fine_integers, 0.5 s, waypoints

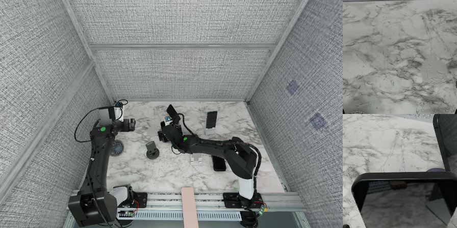R 366 97 136, 82 30 -50, 35 -94 1, 98. L 338 329 247, 73 -5 -68, -6 -100 1, 98. Camera -127 67 876, 64 1 -77, 0 -100 -1
36566,9661,13569,-25414,-4599,-14740,9799,33762,32873,24674,28536,-755,12380,9753

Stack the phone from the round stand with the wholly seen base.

37185,10102,12903,-25410,-4842,-14546,9814,33755,32880,24685,28535,-750,12381,9820
